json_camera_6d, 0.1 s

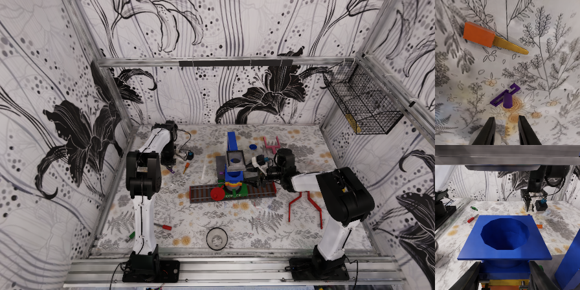R 107 125 865, -99 8 11, 1 -76 65, 54. L -232 98 1017, -10 64 77, 5 77 -63, 26. Camera 897, -1 -64 -77
{"right": {"position": [0.107, 0.125, 0.865], "rotation": [-0.140, -0.642, -0.754, 0.012, -0.763, 0.647], "gripper": 0.054}, "left": {"position": [-0.232, 0.098, 1.017], "rotation": [0.994, 0.020, 0.110, 0.055, 0.772, -0.634], "gripper": 0.026}}

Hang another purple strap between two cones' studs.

{"right": {"position": [0.108, 0.133, 0.872], "rotation": [-0.157, -0.668, -0.728, 0.021, -0.739, 0.674], "gripper": 0.013}, "left": {"position": [-0.234, 0.108, 1.029], "rotation": [0.994, 0.016, 0.110, 0.058, 0.772, -0.633], "gripper": 0.027}}
